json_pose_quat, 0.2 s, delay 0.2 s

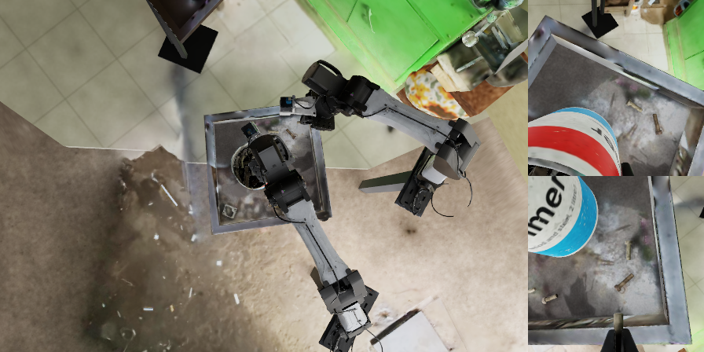R 387 -182 140, 29 38 -88, 48 -85 -21, 6. L 441 -66 157, 39 -33 -86, -47 -87 13, 9. Camera 377 57 1426, 3 -5 -100, -87 -49 0
{"right": {"position": [0.387, -0.182, 0.140], "rotation": [0.157, -0.942, -0.224, -0.193], "gripper": 0.006}, "left": {"position": [0.441, -0.066, 0.157], "rotation": [0.123, 0.939, -0.221, 0.235], "gripper": 0.009}}

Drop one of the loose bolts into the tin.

{"right": {"position": [0.384, -0.187, 0.143], "rotation": [0.148, -0.944, -0.219, -0.197], "gripper": 0.000}, "left": {"position": [0.440, -0.062, 0.147], "rotation": [0.106, 0.942, -0.216, 0.233], "gripper": 0.000}}
